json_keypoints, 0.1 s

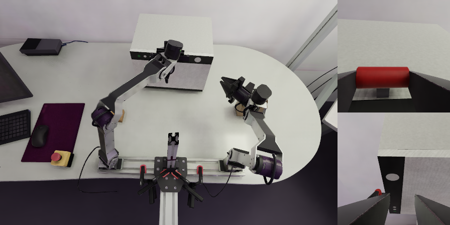R 342 -235 272, 78 62 -5, -4 -4 -100, 27. L 463 7 346, 93 -7 -36, -8 -100 0, 52. Camera -188 14 920, 48 0 -88, 2 -100 1
{"right": {"points": [247.9, -310.1, 278.5, 342.6, -234.5, 295.7, 340.8, -236.3, 248.8]}, "left": {"points": [351.7, 16.2, 388.7, 460.4, -28.6, 345.5, 466.2, 43.2, 345.7]}}

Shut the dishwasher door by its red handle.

{"right": {"points": [248.0, -310.1, 278.5, 342.5, -234.5, 296.1, 340.9, -236.3, 248.5]}, "left": {"points": [358.4, 17.5, 386.5, 469.3, -6.5, 344.6, 471.6, 24.7, 344.3]}}
